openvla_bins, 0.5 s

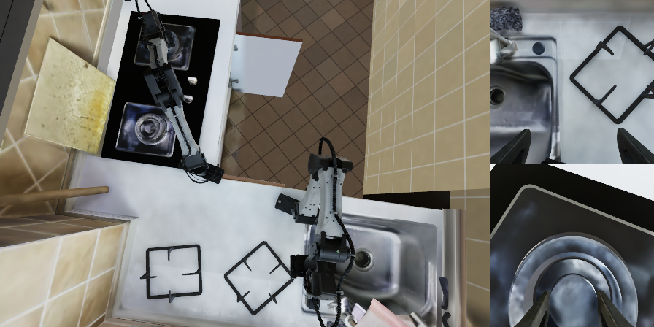R -379 -572 1115, -18 -46 87, 95 -29 4, 45. L 204 372 808, -6 61 79, -99 -12 2, 83. Camera 1070, 0 -15 -99

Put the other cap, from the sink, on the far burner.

128 128 127 128 128 128 0 128 128 128 128 128 128 228
